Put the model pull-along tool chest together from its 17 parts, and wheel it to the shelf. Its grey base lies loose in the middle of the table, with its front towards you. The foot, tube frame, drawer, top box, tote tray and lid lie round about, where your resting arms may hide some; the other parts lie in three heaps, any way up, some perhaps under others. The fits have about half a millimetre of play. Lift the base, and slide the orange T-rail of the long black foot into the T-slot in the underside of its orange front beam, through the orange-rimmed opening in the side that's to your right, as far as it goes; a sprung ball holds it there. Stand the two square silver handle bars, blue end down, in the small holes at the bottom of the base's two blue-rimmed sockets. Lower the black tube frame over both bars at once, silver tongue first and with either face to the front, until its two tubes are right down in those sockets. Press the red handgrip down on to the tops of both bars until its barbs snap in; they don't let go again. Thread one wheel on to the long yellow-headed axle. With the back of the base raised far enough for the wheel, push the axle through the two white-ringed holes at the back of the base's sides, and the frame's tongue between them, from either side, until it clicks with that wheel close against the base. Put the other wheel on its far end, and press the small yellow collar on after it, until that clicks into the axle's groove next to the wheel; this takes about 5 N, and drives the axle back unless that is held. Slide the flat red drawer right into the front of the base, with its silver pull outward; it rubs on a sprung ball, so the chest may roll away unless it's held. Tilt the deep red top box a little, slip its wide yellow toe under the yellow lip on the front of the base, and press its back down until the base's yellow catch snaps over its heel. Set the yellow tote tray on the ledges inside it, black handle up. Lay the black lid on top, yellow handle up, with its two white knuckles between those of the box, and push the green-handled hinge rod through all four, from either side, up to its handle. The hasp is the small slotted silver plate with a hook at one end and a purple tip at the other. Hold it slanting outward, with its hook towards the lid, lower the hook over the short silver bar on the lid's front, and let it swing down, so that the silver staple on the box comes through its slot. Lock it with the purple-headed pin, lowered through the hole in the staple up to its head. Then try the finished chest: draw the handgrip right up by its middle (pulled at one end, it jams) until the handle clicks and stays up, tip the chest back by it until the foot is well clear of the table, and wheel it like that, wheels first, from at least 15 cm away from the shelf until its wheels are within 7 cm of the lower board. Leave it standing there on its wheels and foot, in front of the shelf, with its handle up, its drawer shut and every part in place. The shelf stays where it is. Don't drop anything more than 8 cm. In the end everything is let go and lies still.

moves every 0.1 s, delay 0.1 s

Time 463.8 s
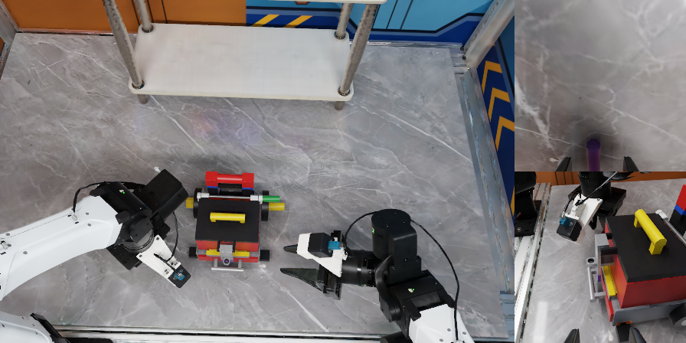C564 R516694300407532518519500598035 L449720313488599511434500424035

L499510505
L500508504
L500504503
L501502503
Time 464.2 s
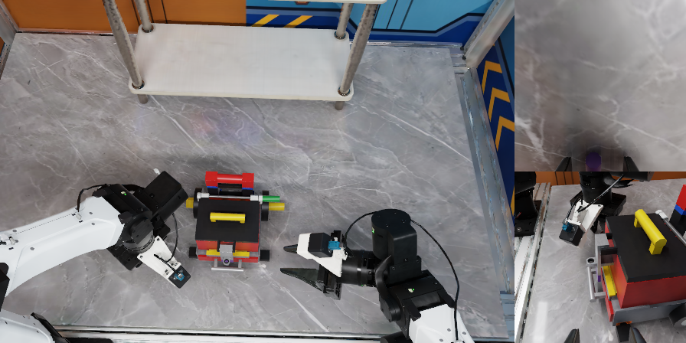C564 R516694300407532518519500598035 L449723313488599511434500424035

L500501502
L500501502
hold
hold
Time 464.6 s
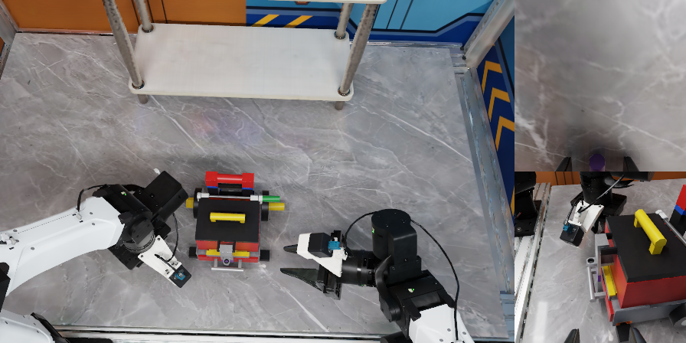C564 R516694300407532518519500598035 L449723314489599511434501425035

hold
hold
hold
L499500500500500501465
L499500500500500500465
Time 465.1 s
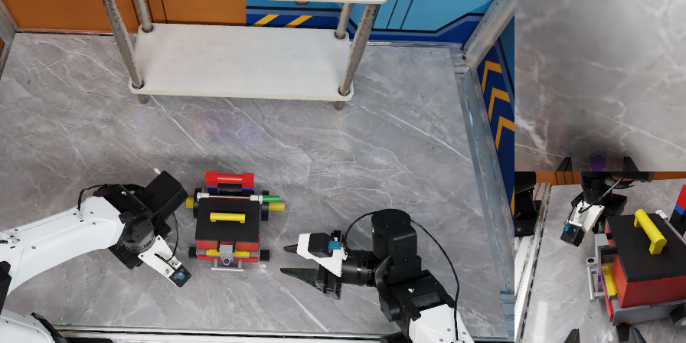C564 R516694300407532518519500598035 L449723314488599511434501425025

L499499500500499500485
L500499501500499500491
L500499500500500500491
L500499500500500500491
L501486500
L501472499
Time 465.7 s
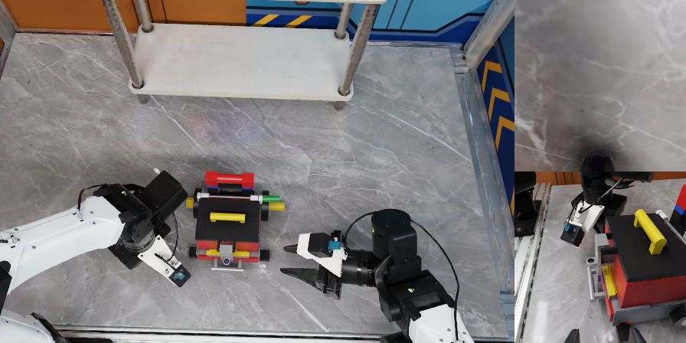C564 R516694300407532518519500598035 L449723314488599511434501425009

L505462496502496495491
L510456493504493490491
L513458485504488485491
L516462481504484483491
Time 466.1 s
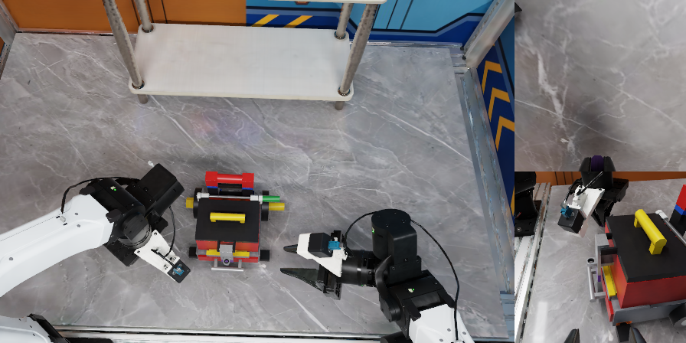C564 R516694300407532518519500598035 L450714314493599514437506422009

L520465479504482481491
L522466479504481479491
L521467479503480478491
L520468479503480478491
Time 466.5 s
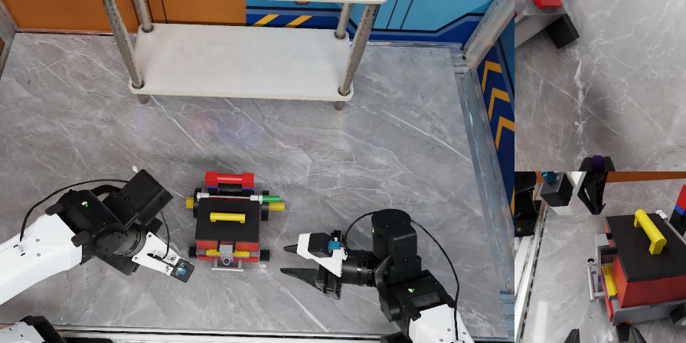C564 R516694300407532518519500598035 L455704309508598520453522415009

L520470479503480478491
L520471479503480478491
L519471480503479478491
L519470482503478478491
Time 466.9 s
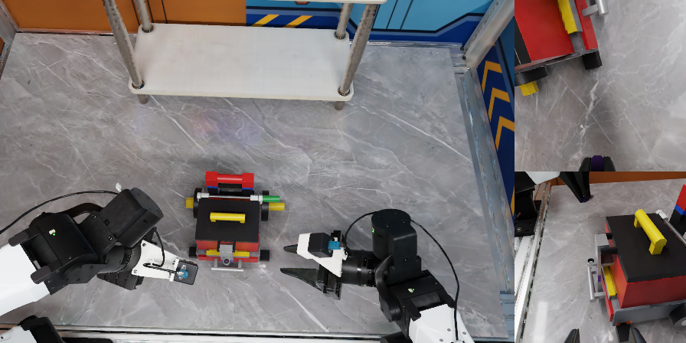C564 R516694300407532518519500598035 L460695302524593528473534410009

L518469485504477478491
L518468488505476477491
L519469492507476476491
L521470496507475475491
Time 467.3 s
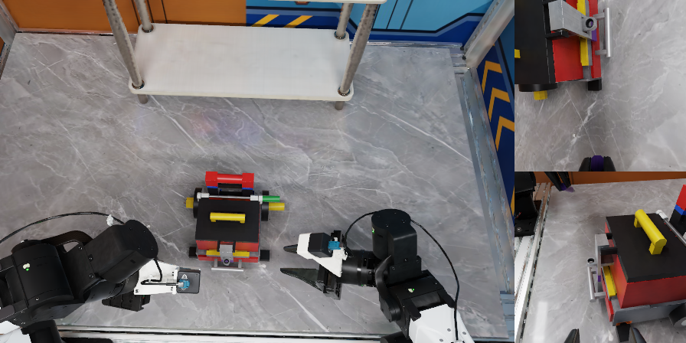C564 R516694300407532518519500598035 L466687294536587534494539408009

L522474501508474475491
L522478504508473474491
L520480507508473473491
L518480509509473471491
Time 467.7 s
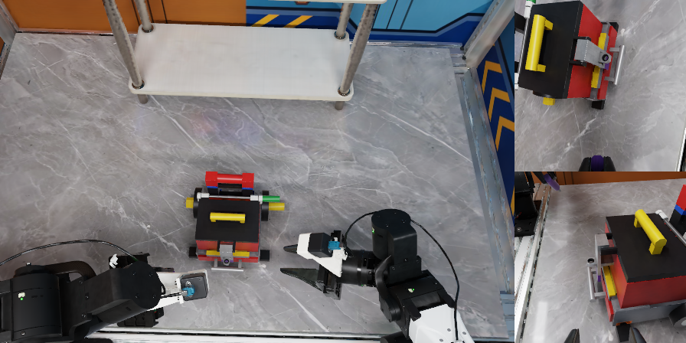C564 R516694300407532518519500598035 L471684290543578546517543411009

L518479511509473470491
L519479511510474469491
L519480512510474469491
L519482511509475469491
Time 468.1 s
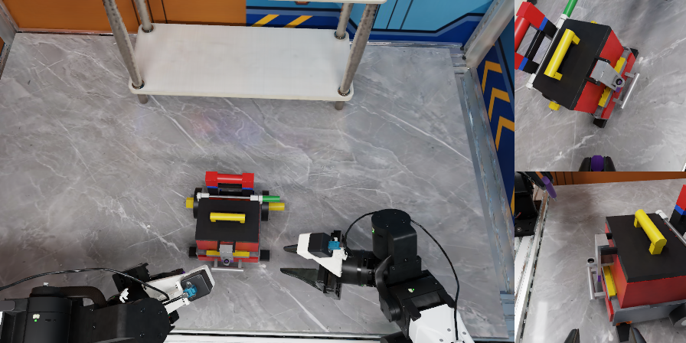C564 R516694300407532518519500598035 L476683291547565560543543420009

L519483511509475469491
L519482511509475468491
L519482510509475468491
L519483510509476468491
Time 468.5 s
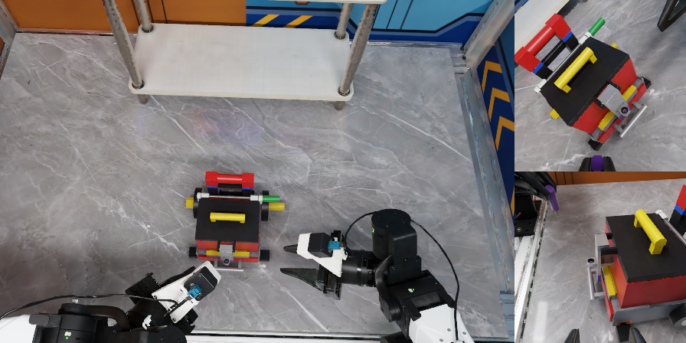C564 R516694300407532518519500598035 L481684292545551573565537434009

L518484509510476467491
L516484508510476467491
L515484507510477467491
L514483506509477467491
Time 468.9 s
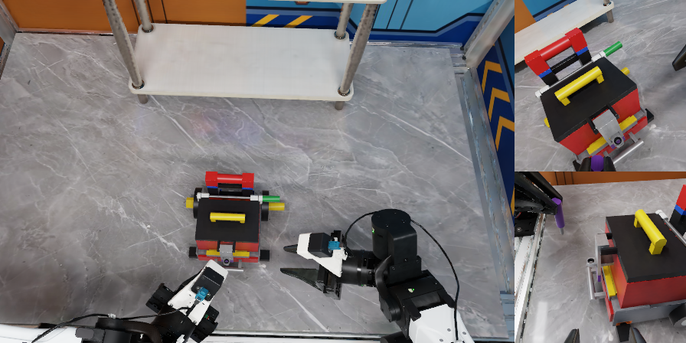C564 R516694300407532518519500598035 L487686294539537585583527451009

L513484508509479468491
L513483509509481470491
L509480507507486474491
L506480508505490480491
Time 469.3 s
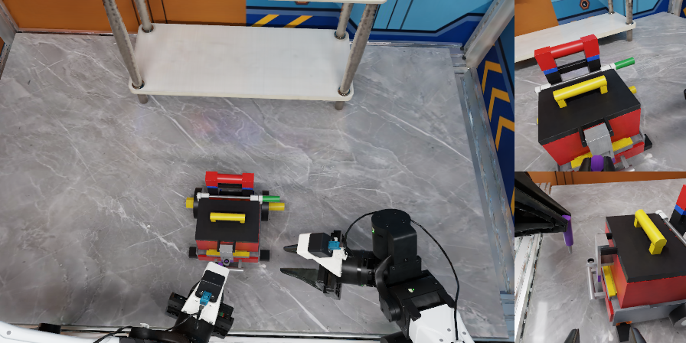C564 R516694300407532518519500598035 L491688296530525592593513466009

L504482508504493484491
L503486510504495488491
L501490510504496491491
L500494509504496495491
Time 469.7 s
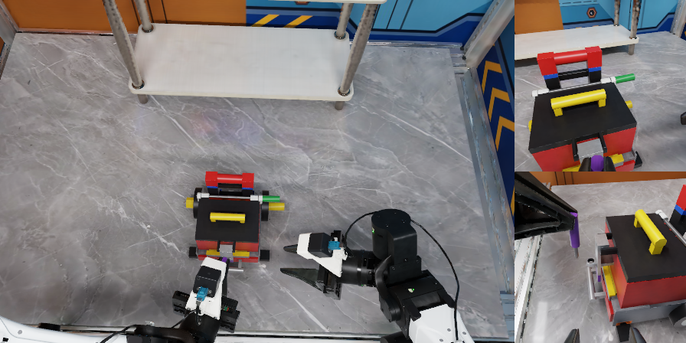C564 R516694300407532518519500598035 L493687298528521594596502471009

L500496508503497496491
L501496507503497496491
L500496505503498497491
L500495502502499497491
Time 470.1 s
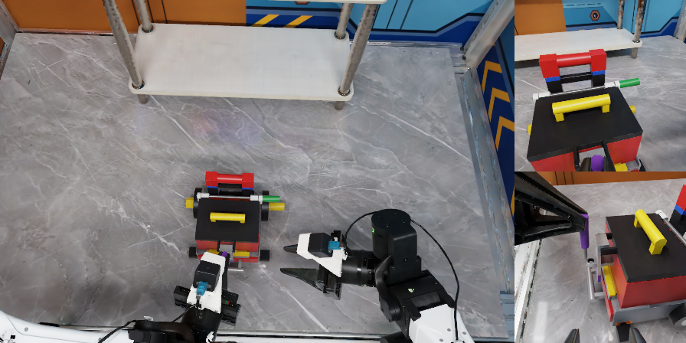C564 R516694300407532518519500598035 L493687300527519594596501473009

L500494501502499497491
L500494501502499497491
L500494501502499497491
L499494501501498497491
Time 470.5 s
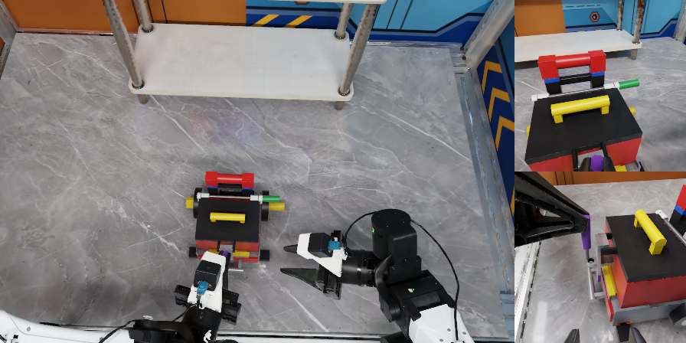C564 R516694300407532518519500598035 L493687300527518594596501472009

L498495501
L498496501
L498496500
L499497500
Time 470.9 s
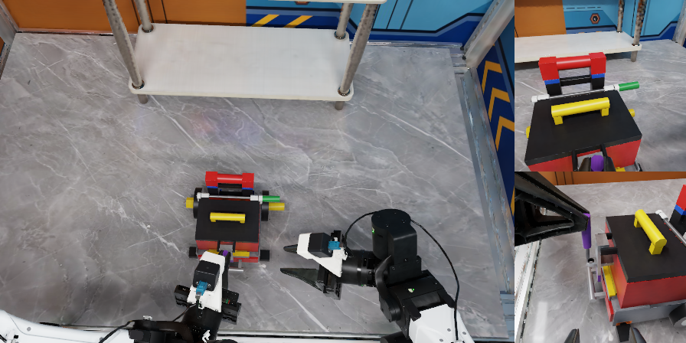C564 R516694300407532518519500598035 L493687300527518595596500473009

L500497500
L501497500
L502497500
L502497499
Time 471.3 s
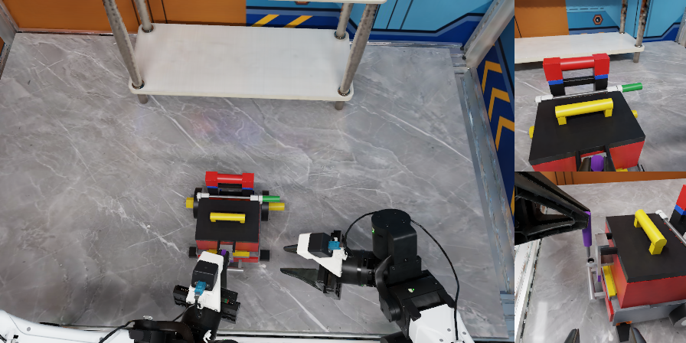C564 R516694300407532518519500598035 L492687301526517595597500474009

L501498499
hold
hold
hold
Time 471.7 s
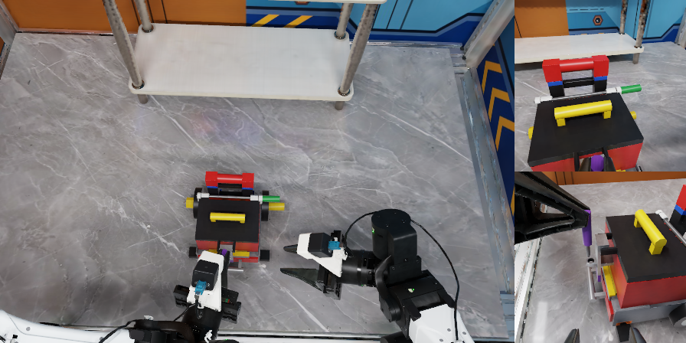C564 R516694300407532518519500598035 L493686301525517595597499474009

L500501501
L500502503
L500502502
L500502502
L499503502
L499503502
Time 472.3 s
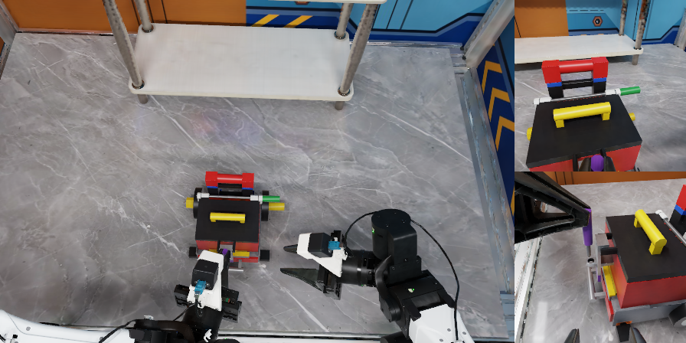C564 R516694300407532518519500598035 L493686301526517595597498474009

L499503502
L499504501
L499504500
L499504500
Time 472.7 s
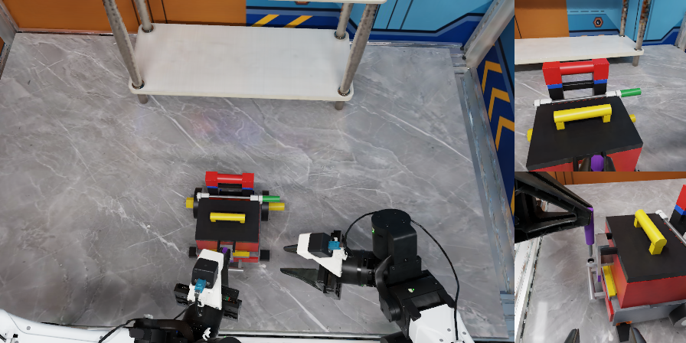C564 R516694300407532518519500598035 L493686301525516595597498475009

L500503500
L501502500
hold
hold
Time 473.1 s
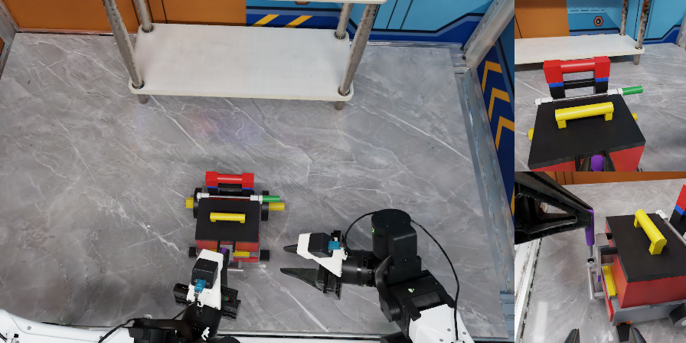C564 R516694300407532518519500598035 L493686301525517595597499474009

hold
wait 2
L500503500
L500505500501501500491
L500508499
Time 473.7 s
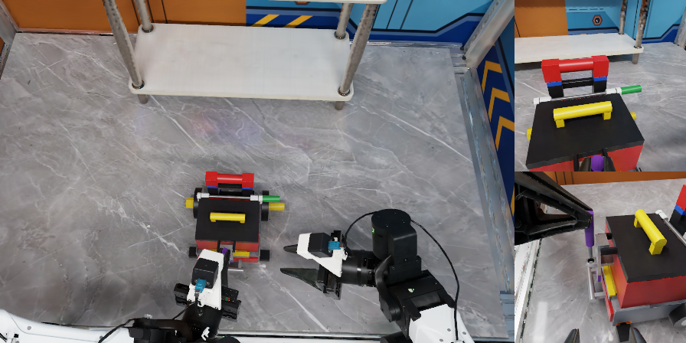C564 R516694300407532518519500598035 L493687301526517595597498474009

L501509499
L503510499
L503511499
L501512499500500502491
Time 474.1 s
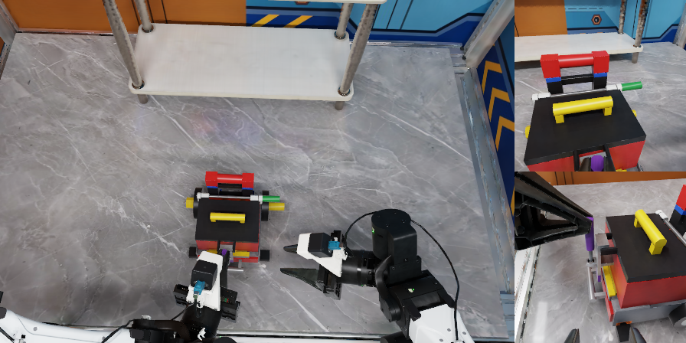C564 R516694300407532518519500598035 L493689301527516595596498473009

L501512499
L501512499
L500513499
L500511499
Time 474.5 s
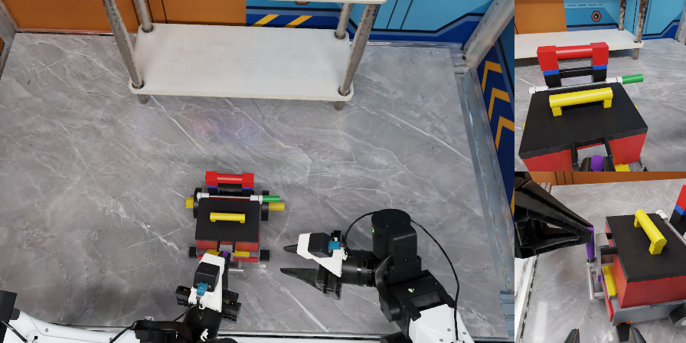C564 R516694300407532518519500598035 L493692301526517595596500473009

L500507499
L500505499
L500504499
L500504500
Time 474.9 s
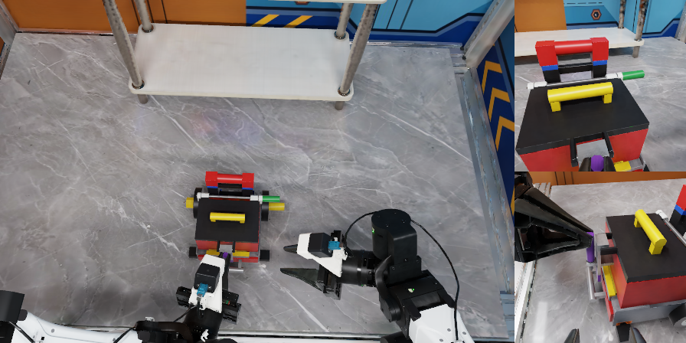C564 R516694300407532518519500598035 L493693301527517595596499473009

L500504499
L500503499
hold
hold
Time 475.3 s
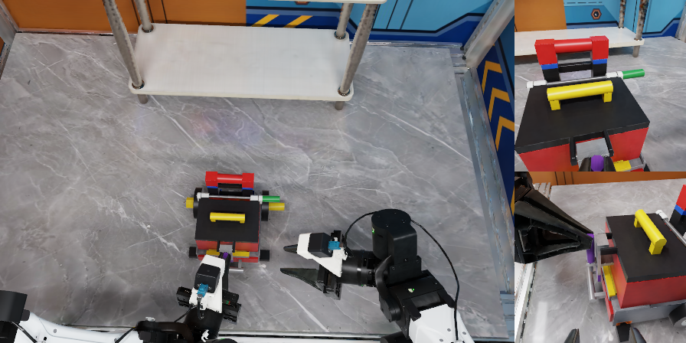C564 R516694300407532518519500598035 L493693301526517595596499473009

hold
hold
hold
hold
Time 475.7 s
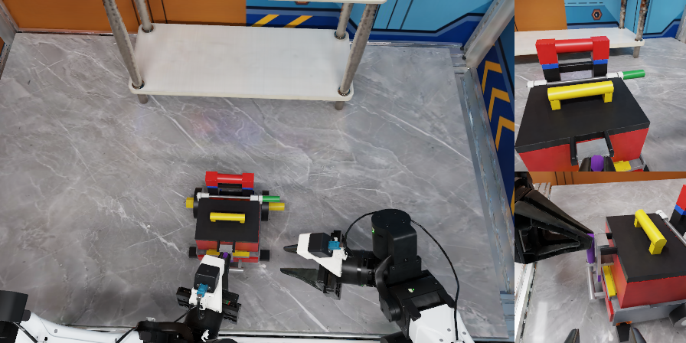C564 R516694300407532518519500598035 L493693301526516595596499474009

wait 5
L500501500499501501523
L500501500499501501523
L500500500499501500518
L501497500
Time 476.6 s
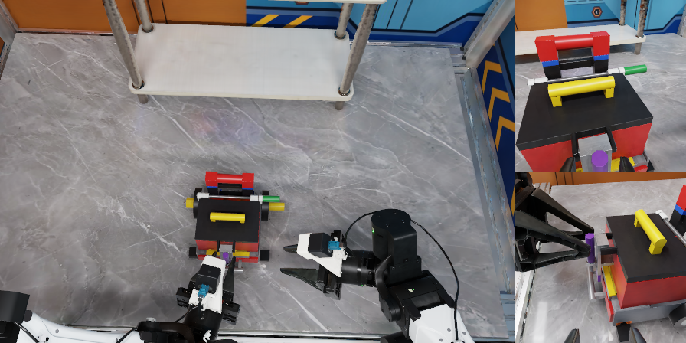C564 R516694300407532518519500598035 L492695301526518595596502473031

L502496500
L501496500
L501496500
L501496500
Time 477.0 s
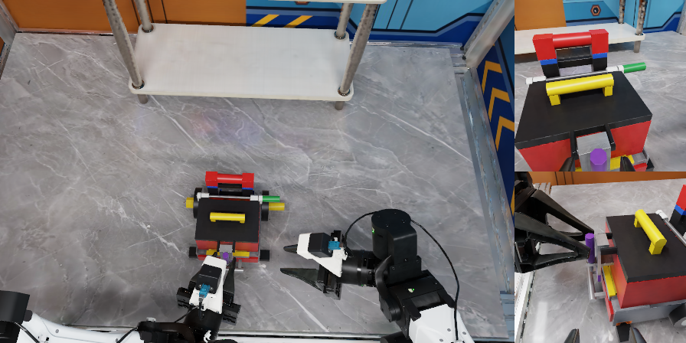C564 R516694300407532518519500598035 L493695301526518595596502473031

R495489509502501495505 L500495496
R491478518505501489505 L499494491
R490474522506502487500 L497494491
R491474525506503483500 L497493489502499499500
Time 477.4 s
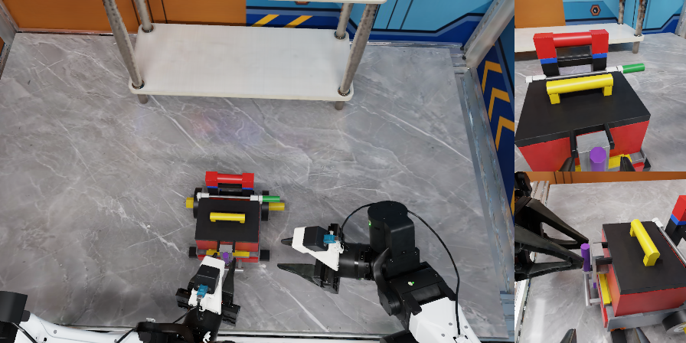C564 R514689303408535518518496598039 L492695300527519594596500472031

R493481523504505480500 L496491489503498498500
R495485520503504481500 L497489490503497498500
R495484522505505480500 L492485491503503498500
R495485523505505478500 L488481491503509498500
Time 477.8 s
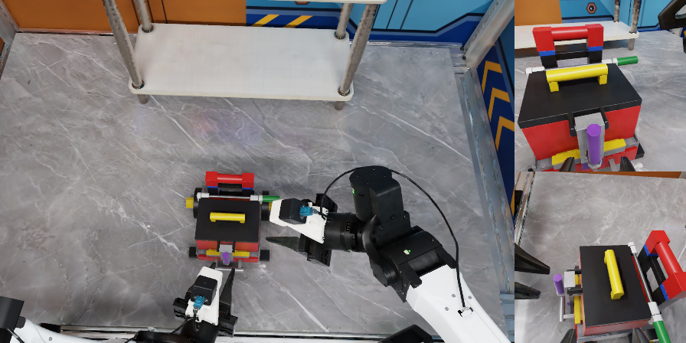C564 R510679311414547522518487598039 L492695296529519594595499470031

R496488520504504480500 L487483493503510499500
R496489520505505478500 L485482497502515500500
R496492519505506476500 L482481501502519501500
R495495516506505476500 L475481510503519502500
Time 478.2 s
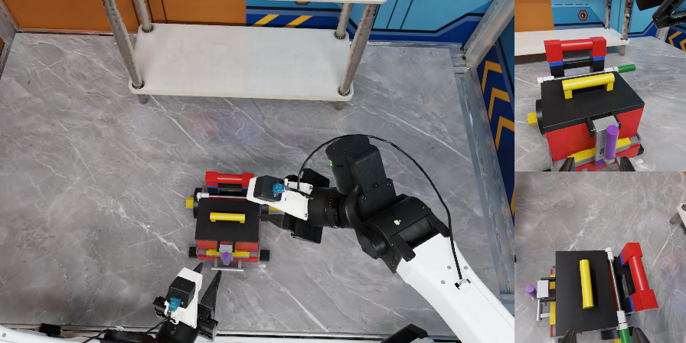C564 R506672318424560526517479596039 L485690295540517590592497460031

R498499514506505477500 L476479517504517501500
R502504511506506478500 L478482520505516504500
R505506508504505483500 L489491510504514506500
R503505508505505484500 L489495509504515508500
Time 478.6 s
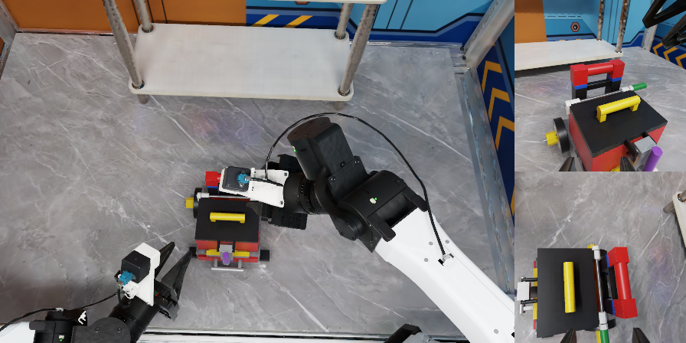C564 R502669321437571531514470595039 L474682302550511586586491451031

R502504508505504484500 L487500510504517511500
R497501509507504482500 L477500517503517511500
R499501508505503486500 L487501507502516509500
R501503507506504486500 L494506502501520510500
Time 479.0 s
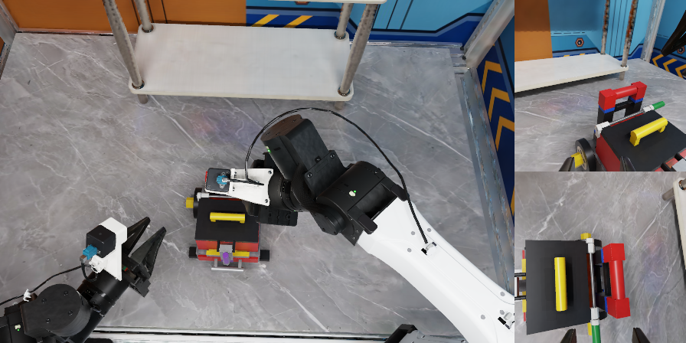C564 R500670323448578535510465593039 L463677311553506584585493447031

R502504507506504484500 L496505501500524510500
R499503507507504483500 L483493510501522506500
R500502507505503486500 L495490500502521503500
R503504508504504489500 L502483492503527501500
